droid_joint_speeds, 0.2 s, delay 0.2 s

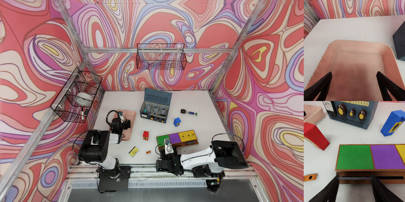R joints 89 93 39 -22 52 72, 137 -37 50, 79 14 -60, 17 -99 0, 63. L joints -2 89 19 40 -3 1, 363 299 50, 86 3 -52, 1 -100 -5, 91. Camera -121 64 886, 64 -1 -77, -1 -100 0

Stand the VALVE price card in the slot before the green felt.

[0.00, 0.01, 0.00, 0.01, 0.00, -0.01, 0.47, 0.00, 0.00, 0.00, 0.00, 0.00, 0.00, 0.00]
